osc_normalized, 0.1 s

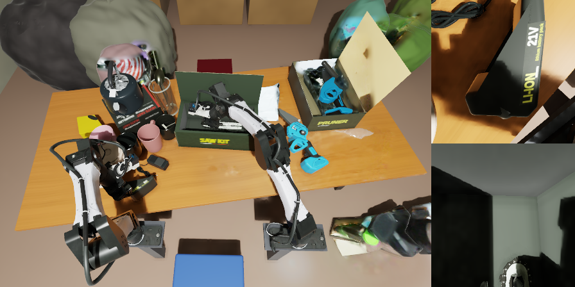R 483 62 73, 21 57 -79, 98 -9 20, 15. L 149 342 128, 13 -13 -98, -70 -71 1, 91. Camera -190 -26 978, 52 3 -85, 2 -100 -2

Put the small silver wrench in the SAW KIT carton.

[-0.003, 0.004, -0.053, 0.005, 0.006, 0.001, 1.00, 0.000, 0.000, 0.000, 0.000, 0.000, 0.000, -0.99]
